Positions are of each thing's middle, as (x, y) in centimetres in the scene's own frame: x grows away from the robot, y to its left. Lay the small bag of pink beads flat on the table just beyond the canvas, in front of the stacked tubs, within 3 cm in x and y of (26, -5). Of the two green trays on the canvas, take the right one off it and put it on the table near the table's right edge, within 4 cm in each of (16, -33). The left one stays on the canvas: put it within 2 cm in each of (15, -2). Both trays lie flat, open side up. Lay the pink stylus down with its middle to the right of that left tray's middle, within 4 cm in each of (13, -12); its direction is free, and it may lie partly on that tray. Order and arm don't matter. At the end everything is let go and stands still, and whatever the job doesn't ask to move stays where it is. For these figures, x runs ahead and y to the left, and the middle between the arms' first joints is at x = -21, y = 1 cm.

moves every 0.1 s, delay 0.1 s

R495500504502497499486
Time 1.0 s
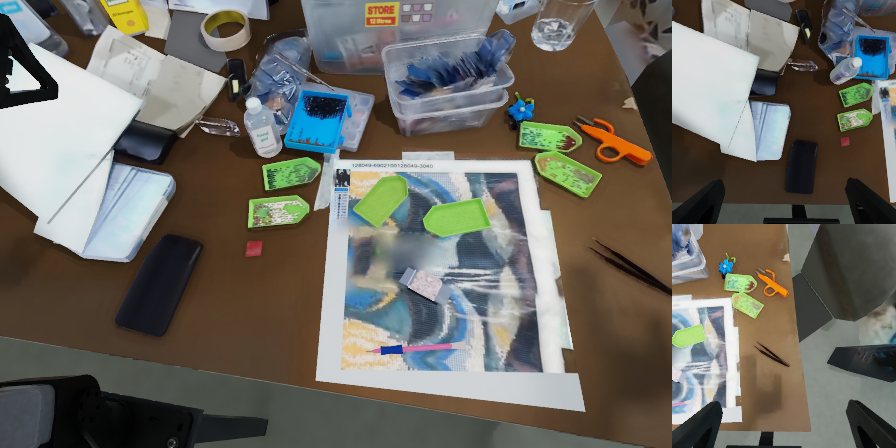C564 R594560290508587549599498487092 L419563317507590544599499486092

R489501507505493498486
R472512516505481498492
R457520522506470499500
R443533528504455499500
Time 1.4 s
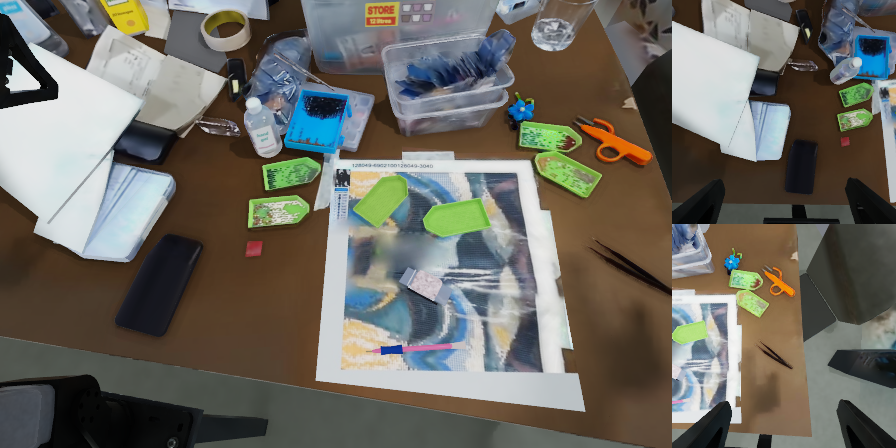C564 R589564292504587549600498496078 L419563317507590544599499486092

R436542532502444499500
R434547531502436498500
R434549531501432497500
R435548530502431497500
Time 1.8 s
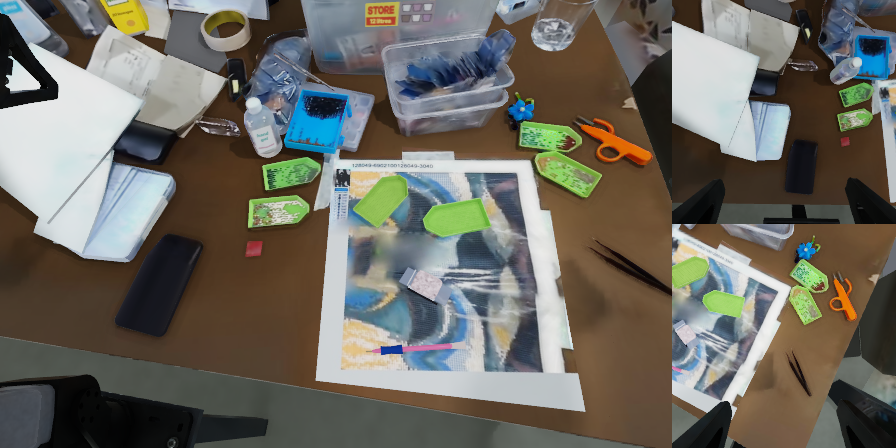C564 R572580299482590540588497547078 L419563317507590544599499486092

R436544529503430497500
R435545527503432497500
R435545527503434498500
R440542528504442498500
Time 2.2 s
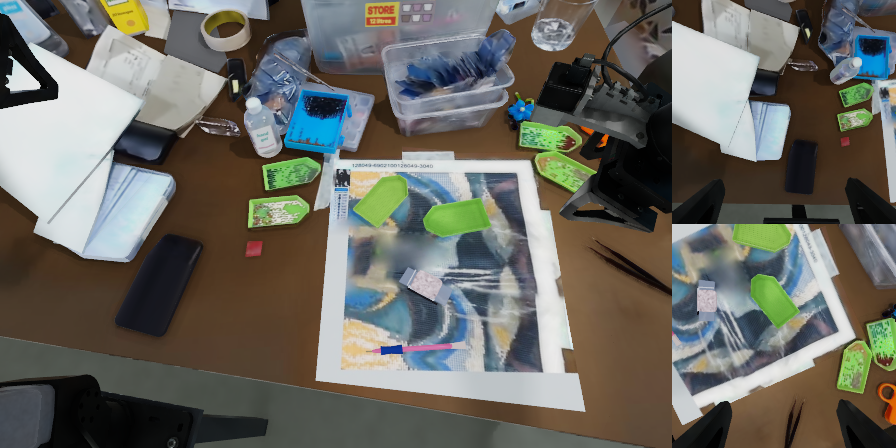C564 R554599307467593515540499592078 L419563317507590544599499486092

R445542528504450498500
R457540521503463500500
R467538515502473500500
R482531503499484501500
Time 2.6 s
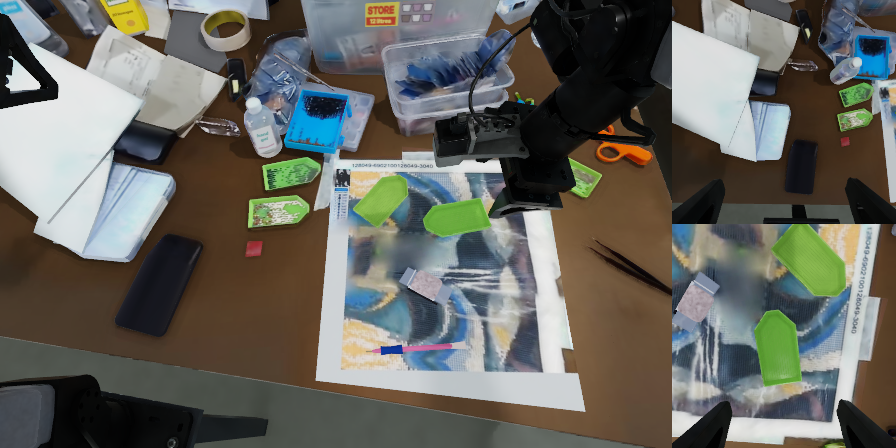C564 R537617317467594499490498600078 L419563317507590544599499486092

R492524496497492501500
R496513494497496501500
R497509492496497501500
R498508491495498501500
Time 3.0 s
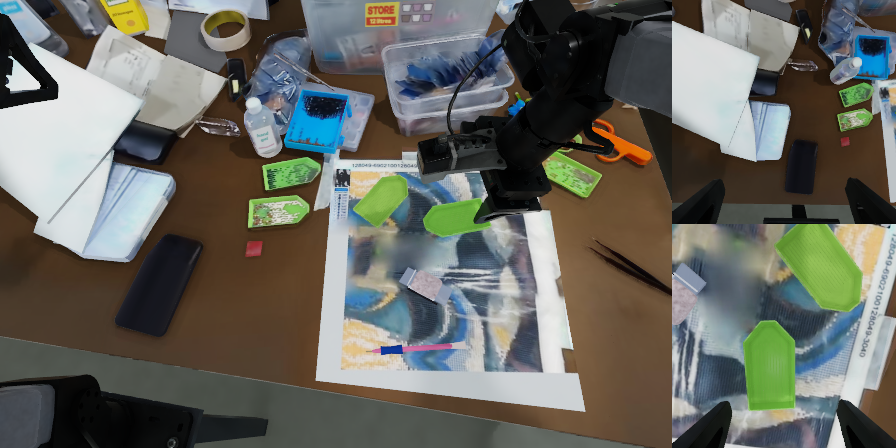C564 R535621318467595499485496599078 L419563317507590544599499486092

R498508490495498501500
R498508490495498501500
R498508490495498501500
R498507489495498501500
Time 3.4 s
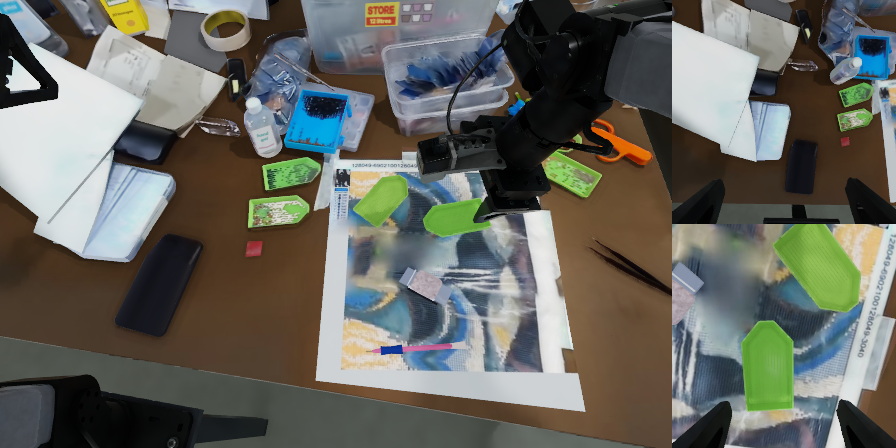C564 R535621318467594499485496599078 L419563317507590544599499486092

R498507489494498501500
R498507489494498501500
R498507489494498501500
R498507489494498501500
R498507489494498501500
R498507489494498501500
R498506489495498501500
R498504490495498501500
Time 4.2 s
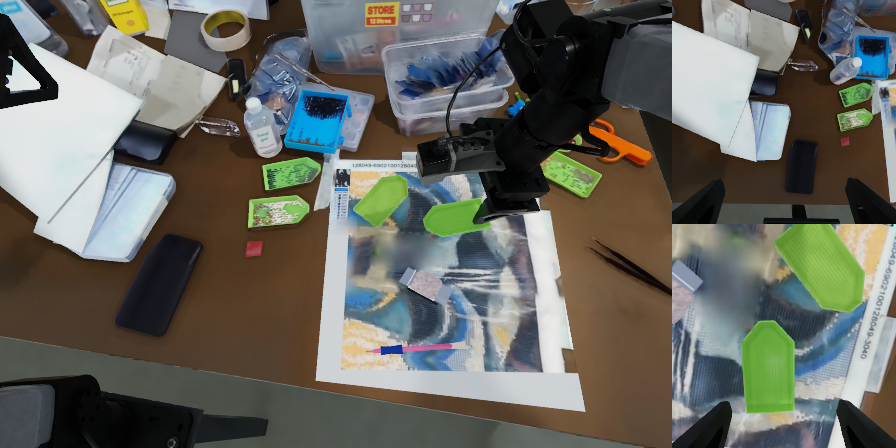C564 R535623318467595498484497599078 L419563317507590544599499486092

R498501491496499501500
R498501491496499501500
R493509494498501502500
R489517495499502502500
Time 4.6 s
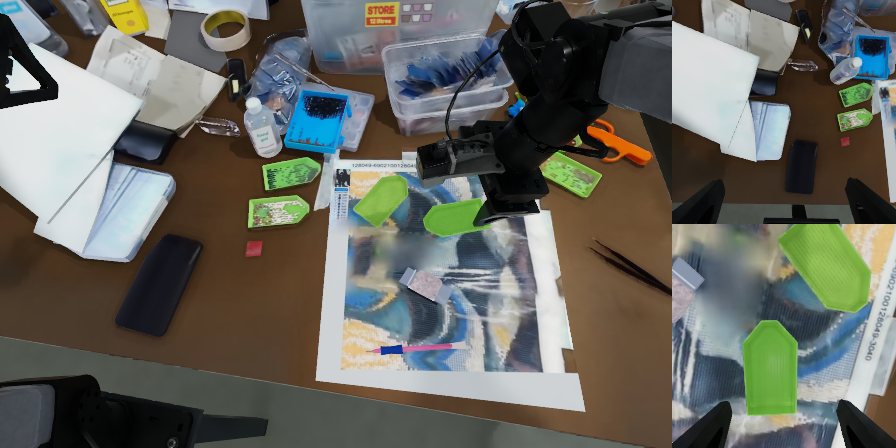C564 R535623318468595498484497599078 L419563317507590544599499486092

R488525495499502502500
R488527498500502502500
R491523499499502502500
R495518498499501502500
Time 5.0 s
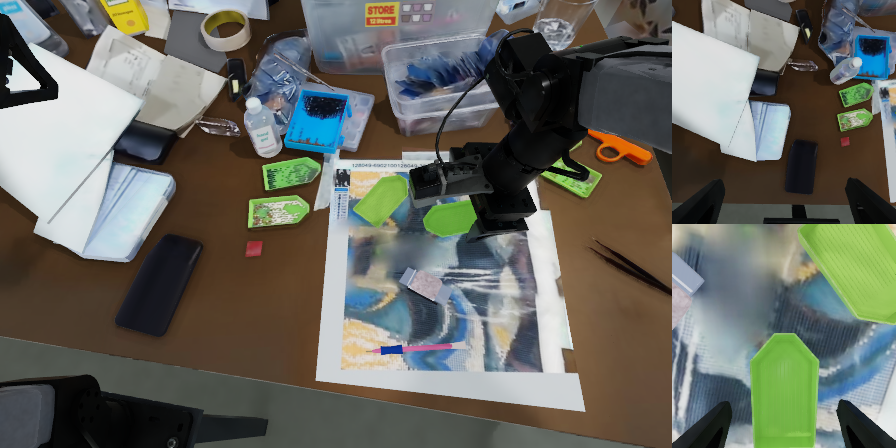C564 R534631314468595495482500598078 L419563317507590544599499486092

R495513500
R496514500
R496515499499501502465
R496516499499501502465
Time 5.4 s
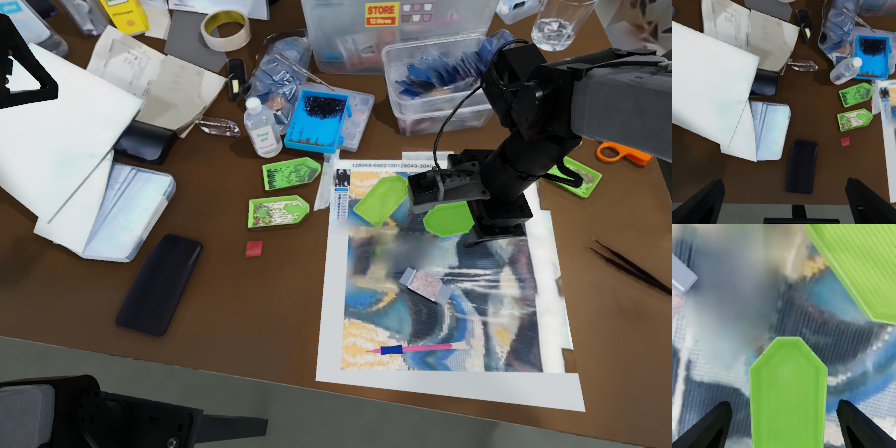C564 R533633314468594494483501598070 L419563317507590544599499486092

R496515501500501501481
R498514501501501500493
R499491497500501500493
R500467493499501500493
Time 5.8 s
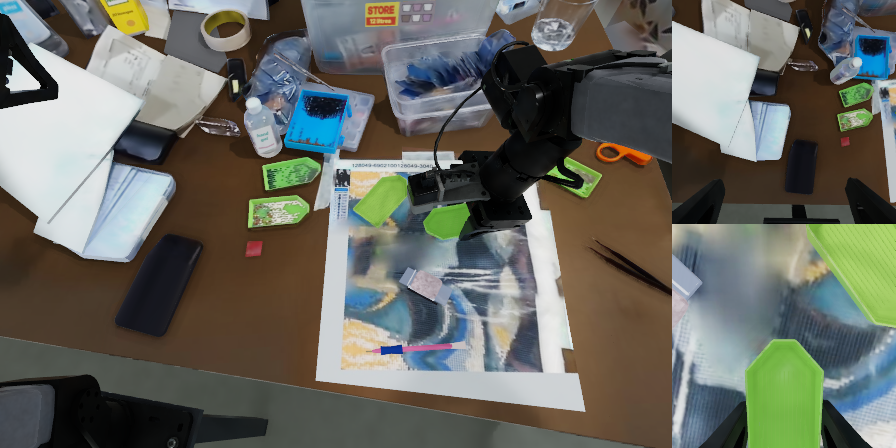C564 R533633314467594493483501598050 L419563317507590544599499486092

R500456494
R499445496
R498446501504501501490
R498453502505501501490
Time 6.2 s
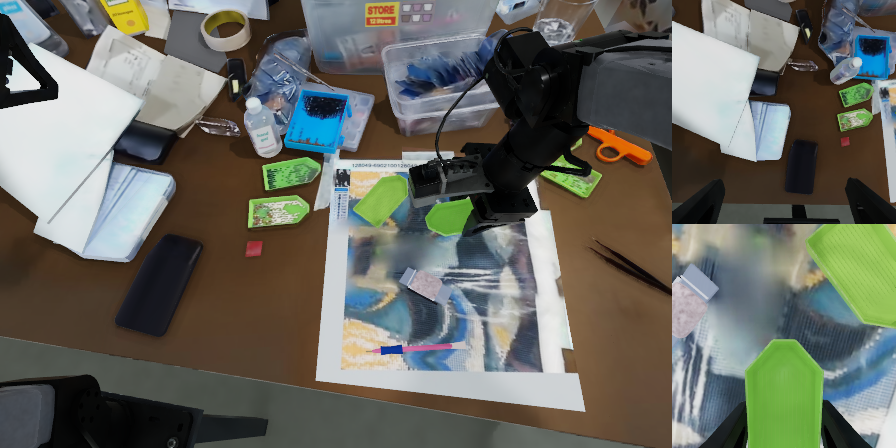C564 R533627314467594492483502598050 L419563317507590544599499486092

R498480499
R498503500500501500490
R498505500
R498503500
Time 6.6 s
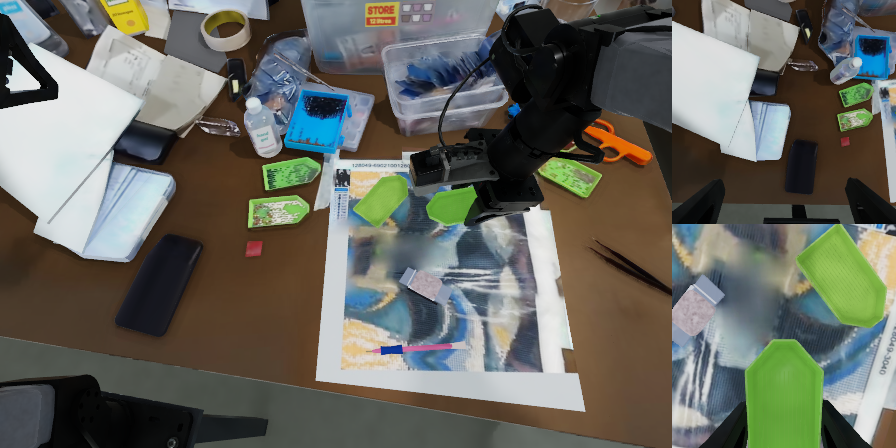C564 R533623314467594494483500598050 L419563317507590544599499486092

R498502500
R498502500
R498501500
R498501500
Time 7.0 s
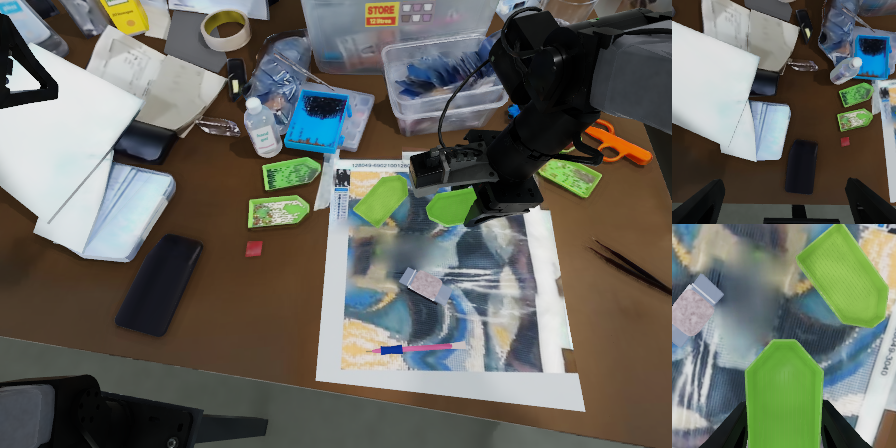C564 R533623314467594494483500598050 L419563317507590544599499486092

R498501500
R498501500
R498501500
R498501500
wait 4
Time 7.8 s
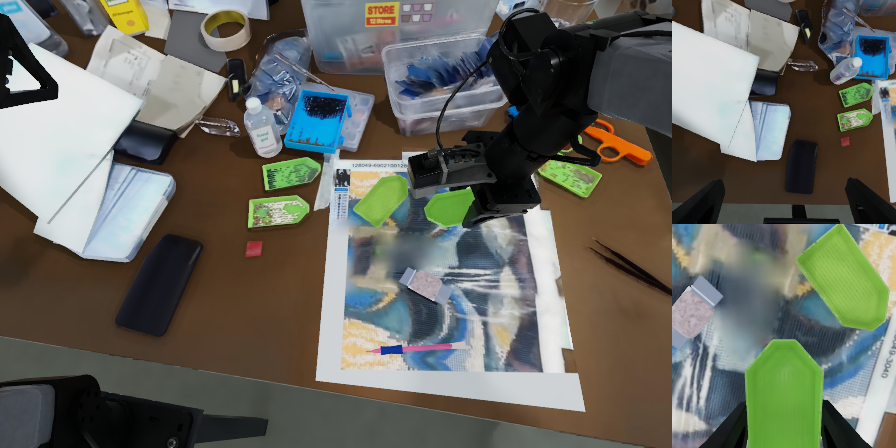C564 R532624314467594494483500599050 L419563317507590544599499486092

R510493495
R520486491500499500490
R541485490500500500490
R559482492501501500490
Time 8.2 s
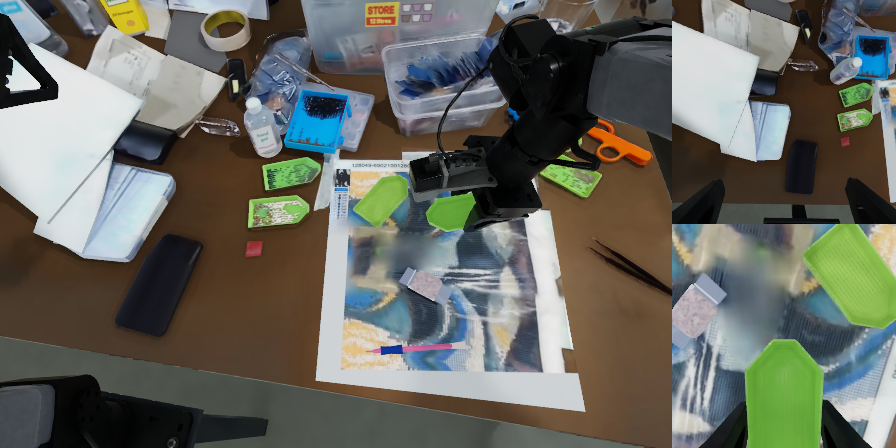C564 R535625313467594492484503599050 L419563317507590544599499486092

R577479492502504500490
R583479491502505500490
R583484491501505500490
R582489493500504500490
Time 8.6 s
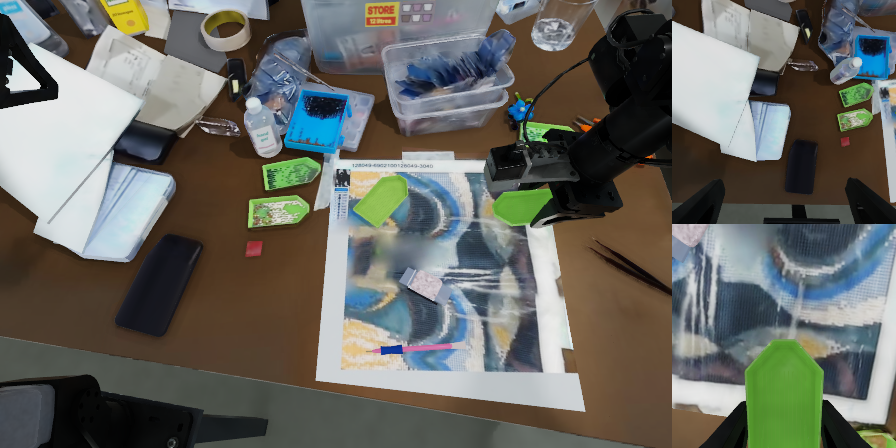C564 R558624313466594496495502600050 L419563317507590544599499486092

R580491493500503500490
R579493495501503500490
R568503503503502498490
R558511508505501497490
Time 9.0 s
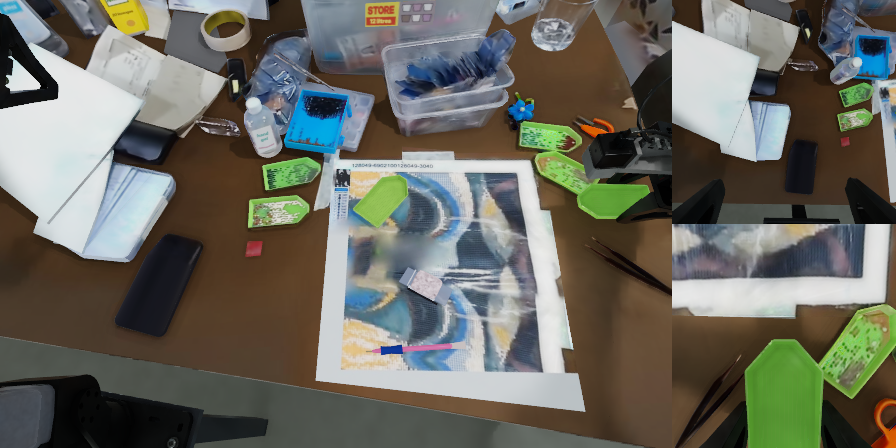C564 R588623314466594504508499600050 L419563317507590544599499486092

R534520503502498498490
R518525500501497498490
R507520499501496498490
R503516497500497499490
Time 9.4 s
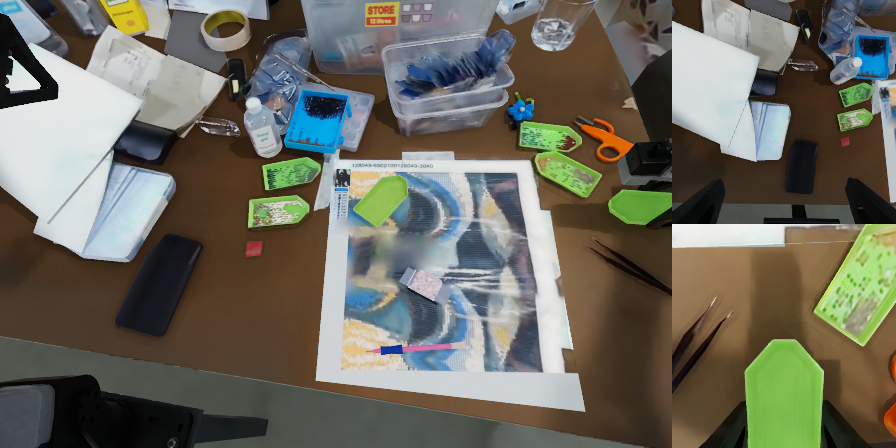C564 R595630314466594504510499599050 L419563317507590544599499486092

R502513497500497499490
R503511496499497499490
R503506495499497499520
R503502495499497499520
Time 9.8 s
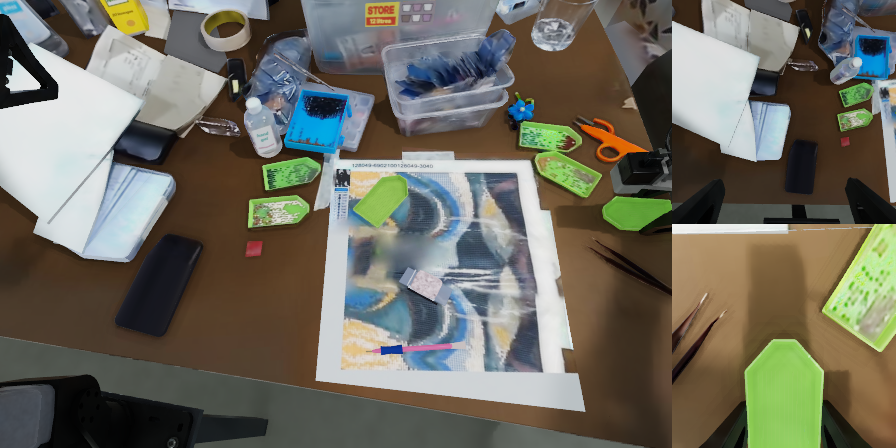C564 R595633315466594505510499599055 L419563317507590544599499486092

R502502494498497499514
R502503490496497499500
R502503490496497499500
R502503490496497499500
R502503490496497499500
R502503490496497499500
R502503490496497499500
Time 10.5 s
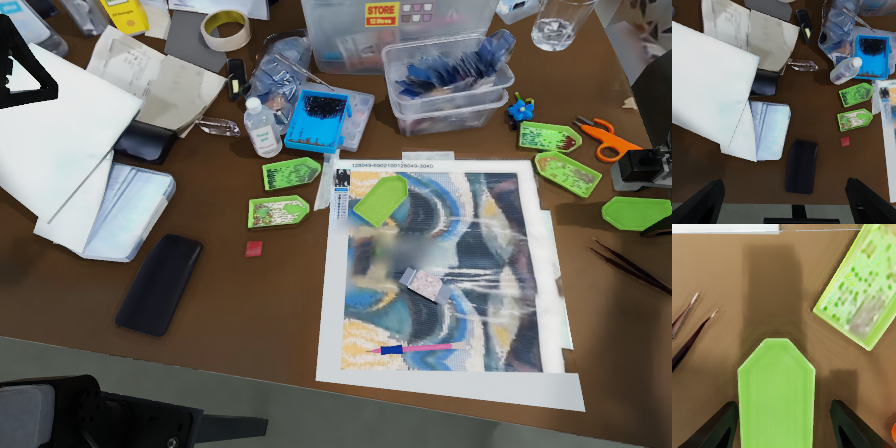C564 R595633315466594506510497599068 L419563317507590544599499486092

R502503490496497499500
R502503491496498499500
R502503491496498499500
R502503491496498499500
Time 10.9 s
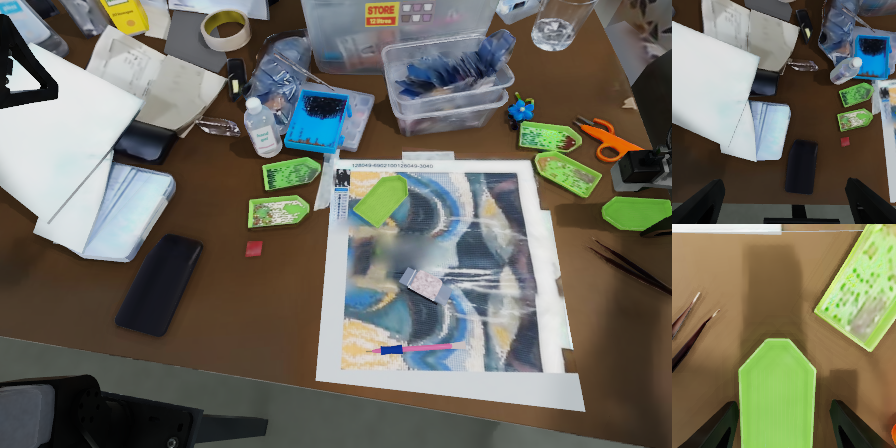C564 R595633315466594506509497600068 L419563317507590544599499486092

R502503491496498499500
R502503491496498499500
R500485487495498500500
R498466484495499501500
R494449485496501501500
R492435492500503500500
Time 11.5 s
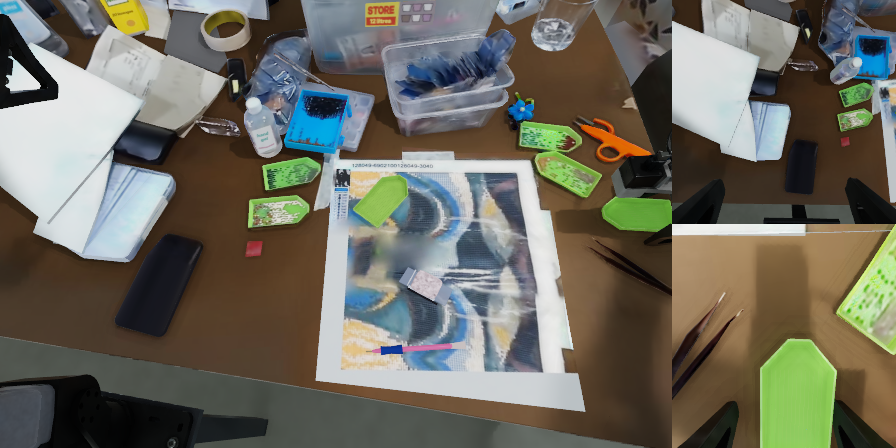C564 R595632312465594499507503600068 L419563317507590544599499486092

R476437495507504500466
R460444495511504502466
R438461482509504503482
R426476475507504505500
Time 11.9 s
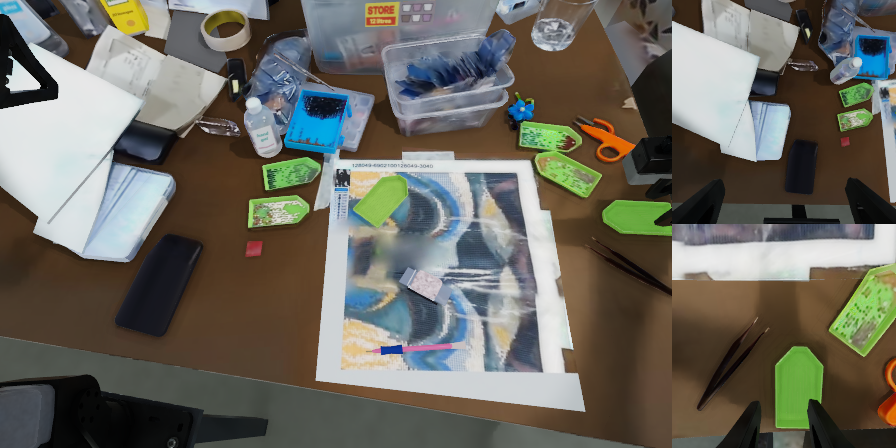C564 R588619308467594501507501600036 L419563317507590544599499486092

R421484471506504505500
R422484474507505505500
R426484476508506504500
R428485477508508503500
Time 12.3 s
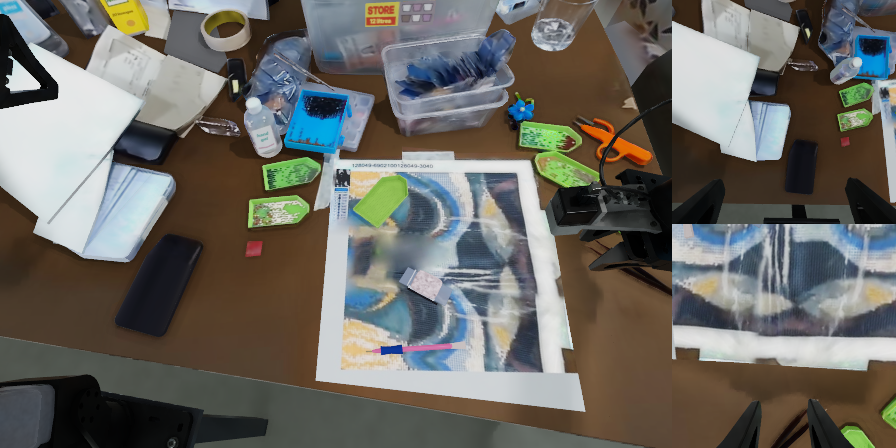C564 R561618291468595497501504600035 L419563317507590544599499486092

R427485477508508504500
R424486477508509505500
R423486477508508506500
R423487478508508507500
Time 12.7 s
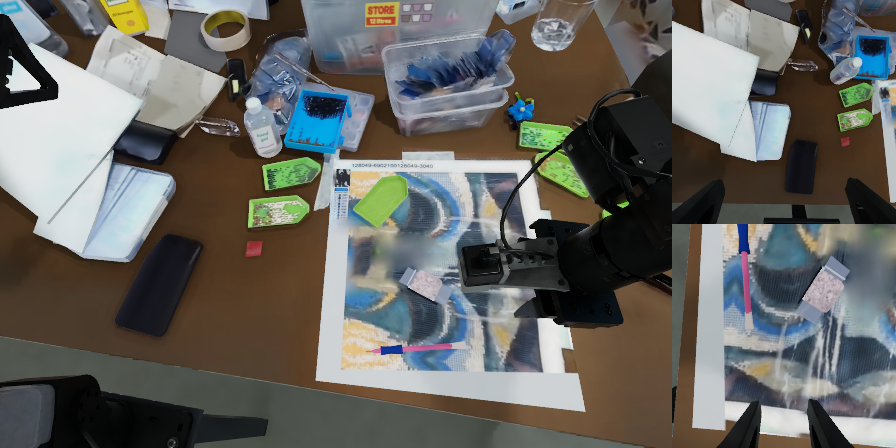C564 R536617277468595496496503600035 L419563317507590544599499486092

R433497483506506506500
R442506487504505506500
R463510495503504505500
R478513500503503504500
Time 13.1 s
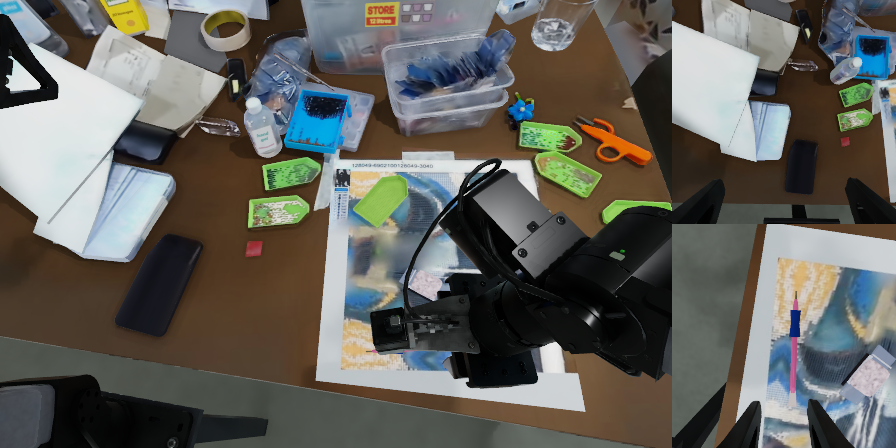C564 R520620267469595494492503600035 L419563317507590544599499486092

R488505507504503505500
R489497510505503506500
R487492512505503506500
R488491511505503506500
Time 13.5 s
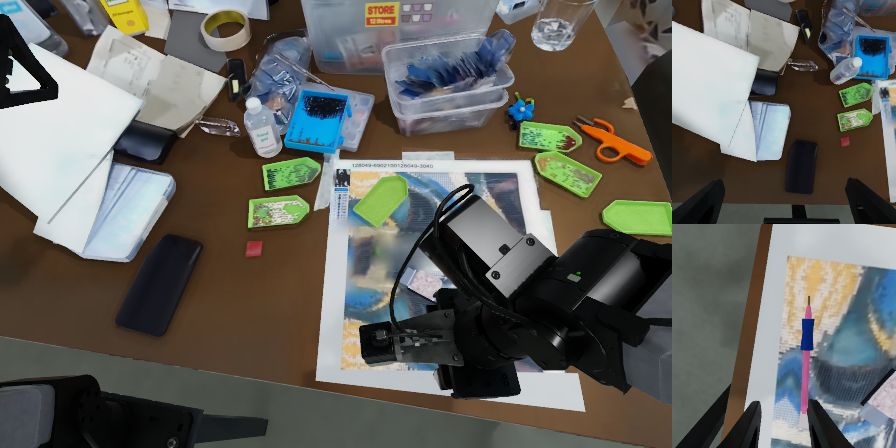C564 R519624265471595493493505600035 L419563317507590544599499486092

R488491510505503506500
R488491510505502506500
R488491510505502506500
R488491510505502506500
R488491510505502506500
R488491509505502506500
R488491509505502506500
R488491509505502506500
R489491509504503506500
R489491510504503506500
R486498513505503507500
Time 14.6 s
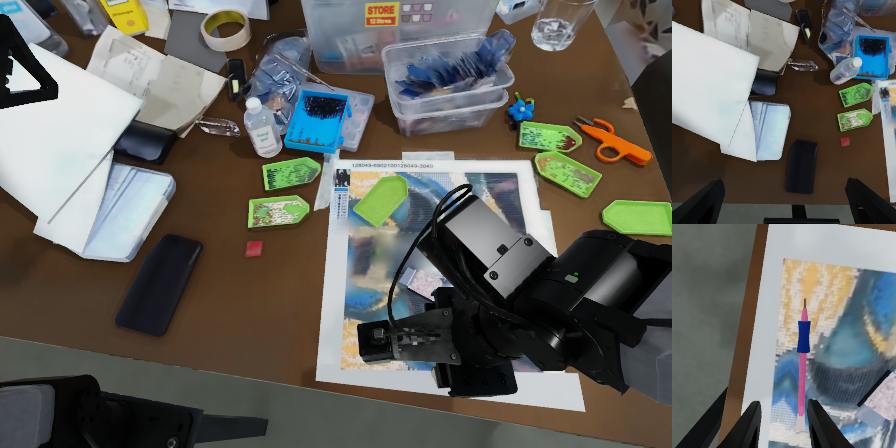C564 R519624266470595494493504600035 L419563317507590544599499486092

R483506516506503508500
R485512515505502507500
R488515511503502505500
R489510510503502505500
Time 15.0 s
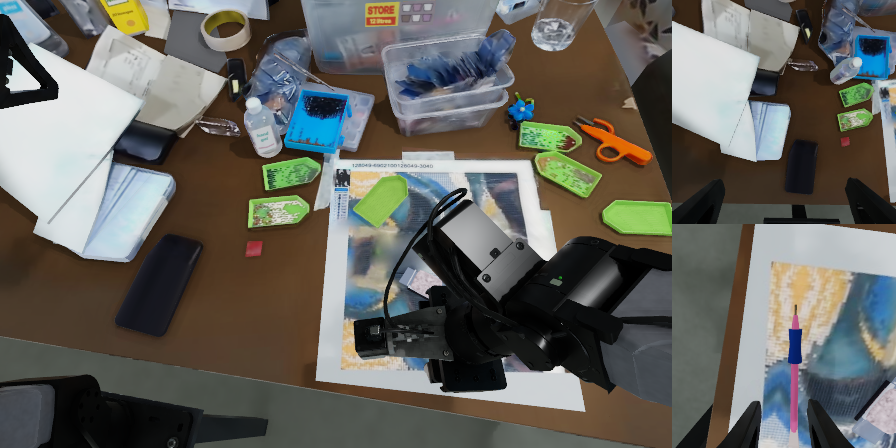C564 R517629268469595496494502600035 L419563317507590544599499486092

R490507509504501505500
R490505508504501505500
R491505508503501505500
R492506506502501504500
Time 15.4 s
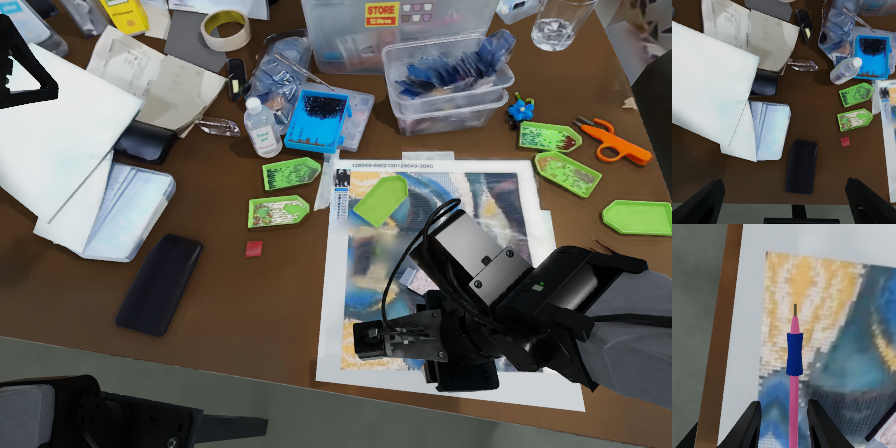C564 R517632268469595496494502600035 L419563317507590544599499486092

R494508504502501503500
R495509503501501503500
R495509503501501503500
R495509503501501503465
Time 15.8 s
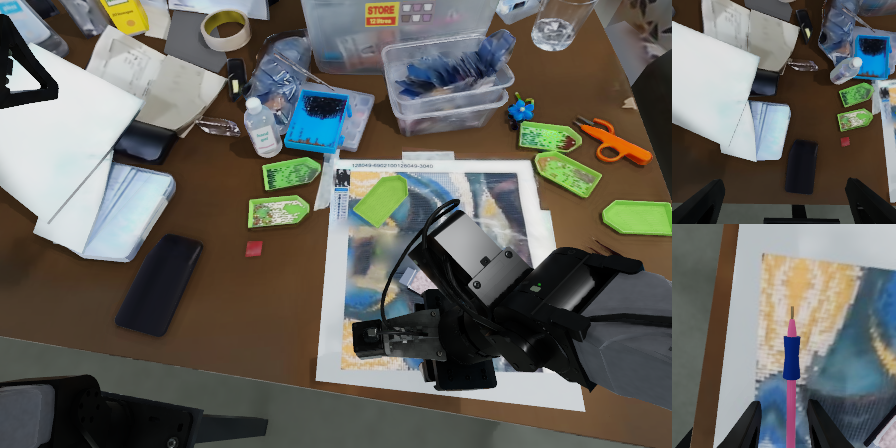C564 R516633268468595497494501600035 L419563317507590544599499486092

R496510503501501502465
R497506503501502502486
R499505503501502501493
R504487498500502499493
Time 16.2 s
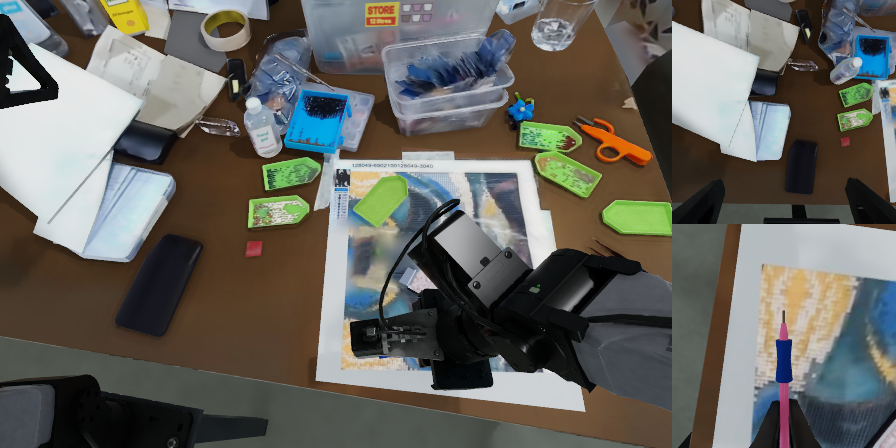C564 R515633269465594497494501600008 L419563317507590544599499486092

R507470495499502498493
R506458496
R502447500501502501493
R495451506504502504493
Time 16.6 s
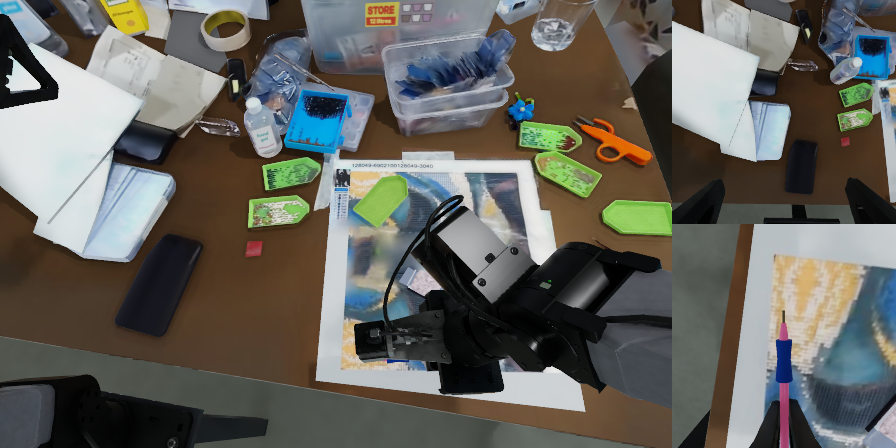C564 R517628267469595495494503600008 L419563317507590544599499486092

R494460506504501505493
R496485504502501503493
R495502504501502502493
R495503504502502503493
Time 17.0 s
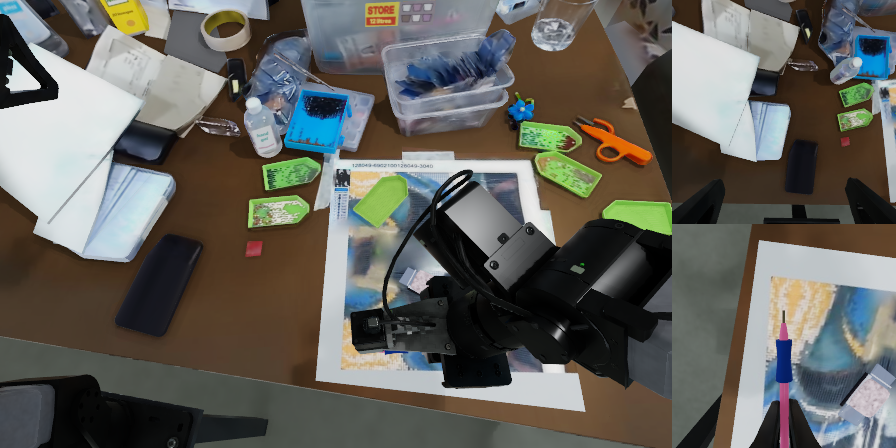C564 R516621268468595497494501600008 L419563317507590544599499486092

R496502504501502502493
R494498505502501503493
R493495507503501504493
R493494507503501504493
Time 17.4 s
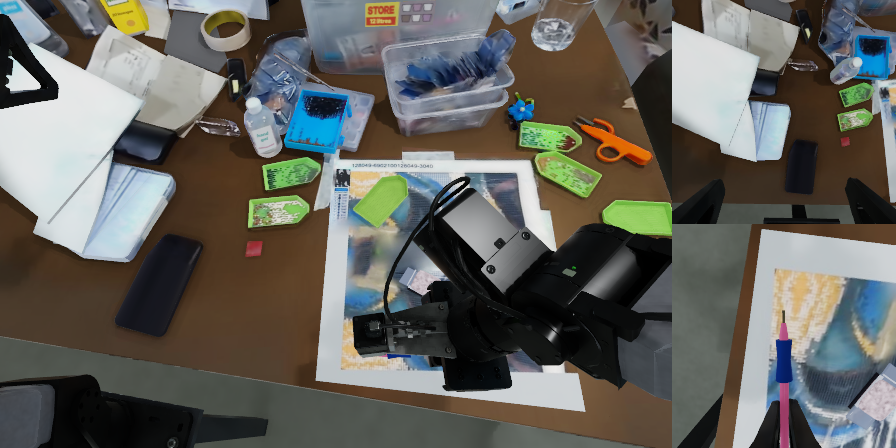C564 R517623267469595495494503600008 L419563317507590544599499486092

R493494507503501504493
R493494507503501504493
R493494507503501504493
R493494507503501504493
R493495506503501504493
R495495505502501503493
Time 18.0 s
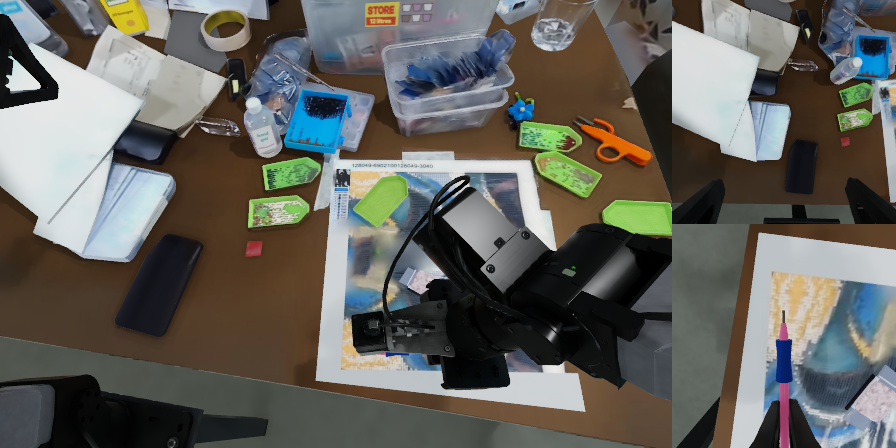C564 R517623268468595497494502600008 L419563317507590544599499486092

R496496503
R497496502
R497496501
R497496501
R497496501
R497496501
R497496501
R498496501
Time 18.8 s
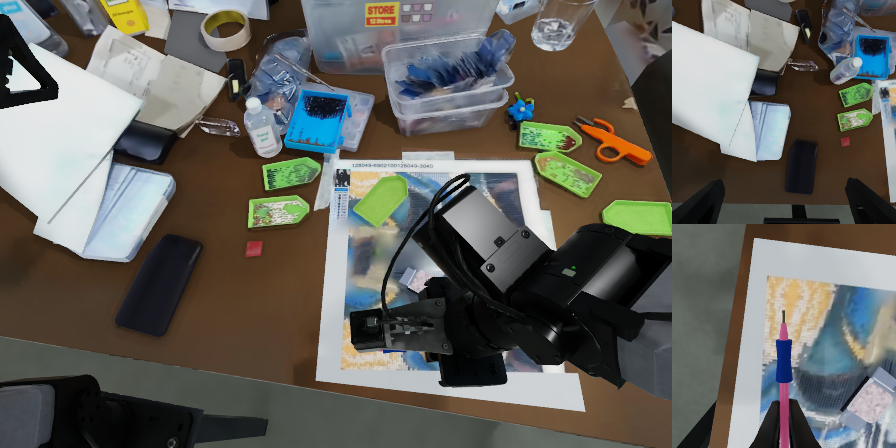C564 R516623269467594498495501600008 L419563317507590544599499486092

R498496501
R498496501
R498496501
R501492511501504502493
R505489521502508502493
R515487542502522503493
R526488559502535503493
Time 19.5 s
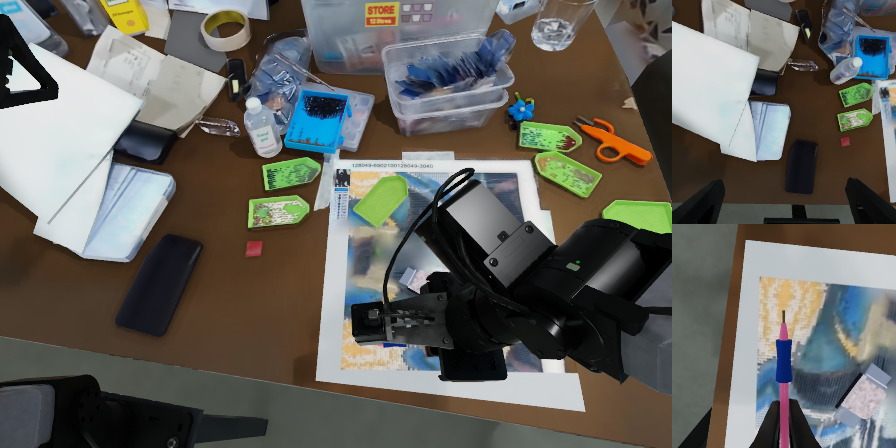C564 R517621273466594501502500600008 L419563317507590544599499486092

R539491573501550503493
R546495580500559502493
R548499580500558501493
R547500578501555501493
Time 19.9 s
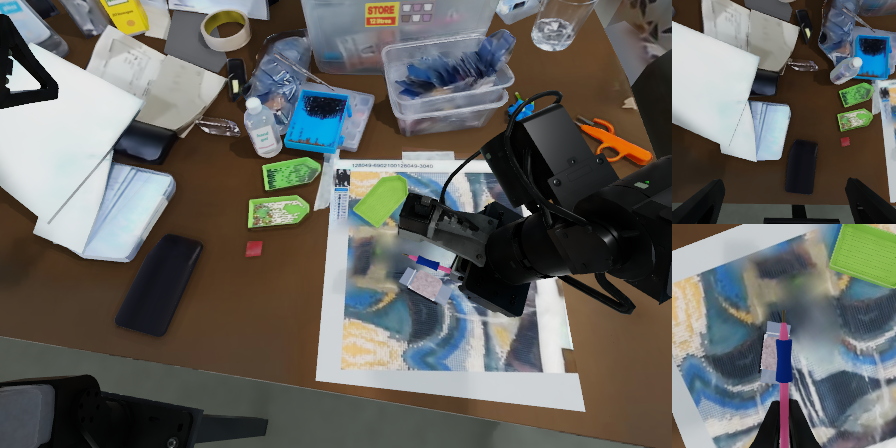C564 R528619292467593517547501588008 L419563317507590544599499486092

R540505568502542501493
R533510560503532501493
R524523539502518499493
R517534521500508497493
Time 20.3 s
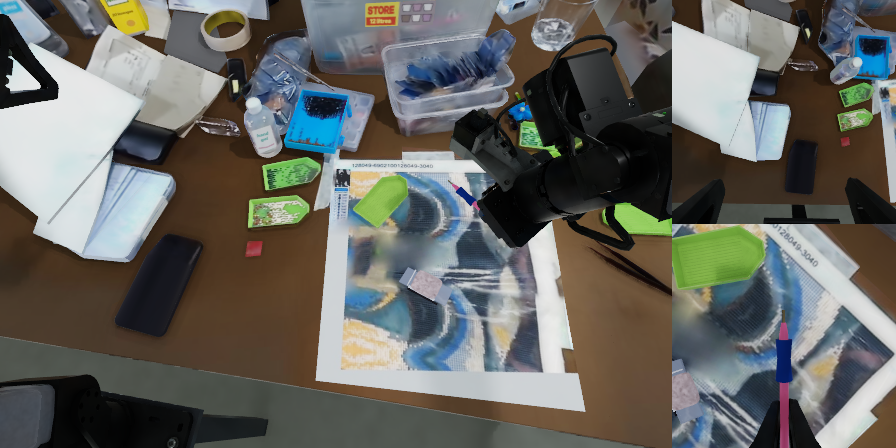C564 R540621311476593529579502561008 L419563317507590544599499486092

R510531509500503497493
R507528502499501497493
R507525498499501497493
R507523498499501497493
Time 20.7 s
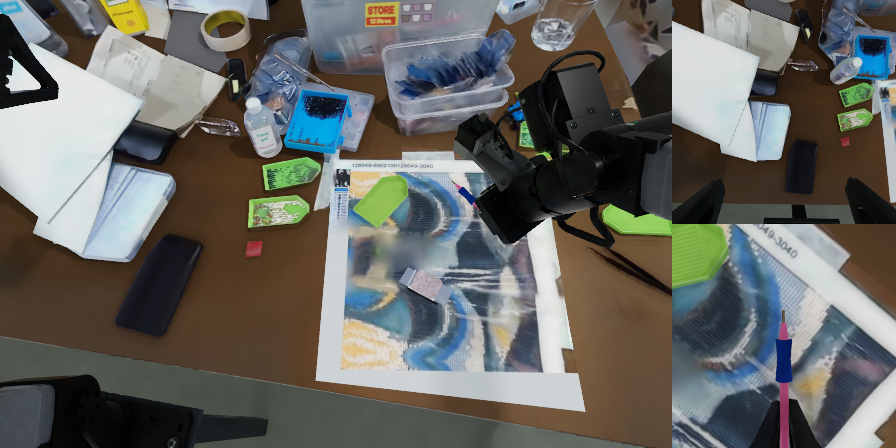C564 R541628314477593529581502558008 L419563317507590544599499486092

R508517498499501497520
R507511499498501497520
R507508500499501497515
R507508501499501497500
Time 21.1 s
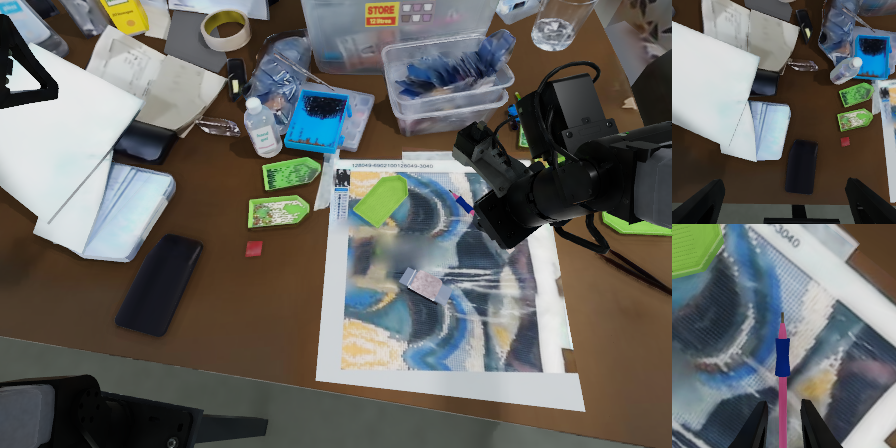C564 R541630313477593529581502558026 L419563317507590544599499486092

R507508500499501497500
R507508500499501497500
R507508500499501497500
R507508500499501497500
R507508500499501497500
R506508500
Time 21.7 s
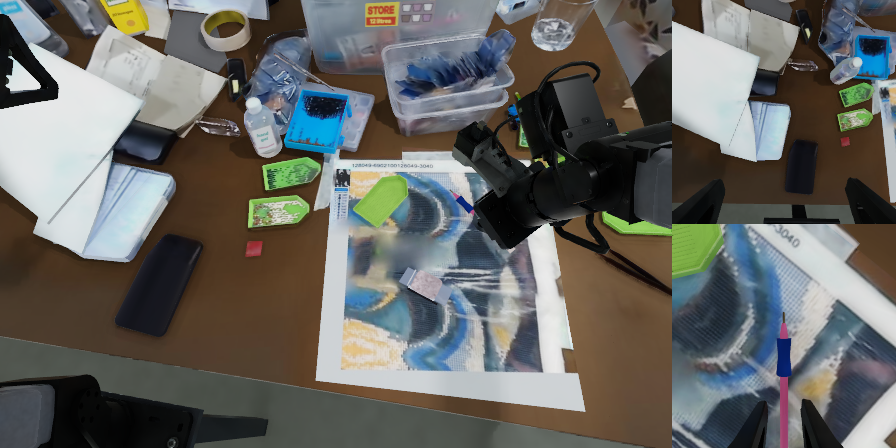C564 R541631313478593529581502558026 L419563317507590544599499486092

R505506500
R504504500
R502502500
hold
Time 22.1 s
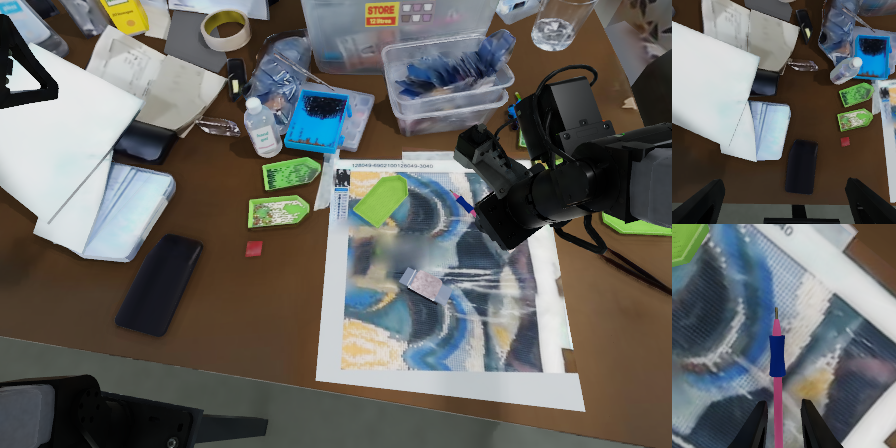C564 R542632314479594528582501558026 L419563317507590544599499486092

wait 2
R503484495498502500500
R505467491496504499500
R504451492496518500500
R501436497499532500500
R485444501501552500540
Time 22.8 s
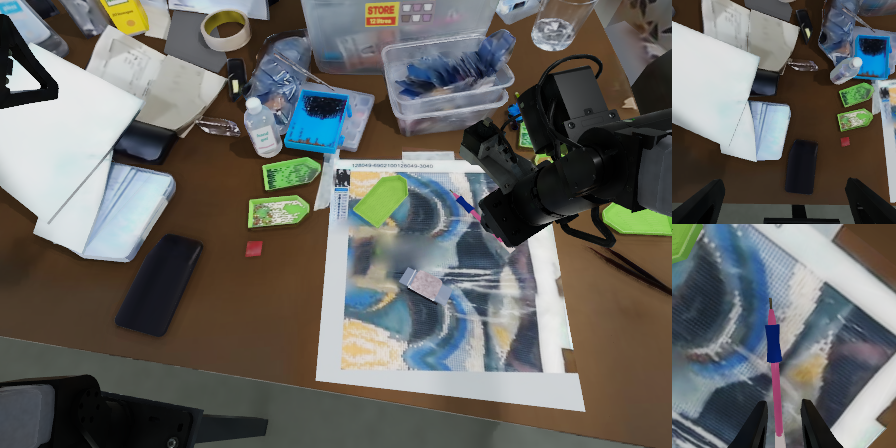C564 R544627313483595526586502550026 L419563317507590544599499486092

R469462499499565499540
R456480494498573498533
R456493492497578497513
R459500493497576495507
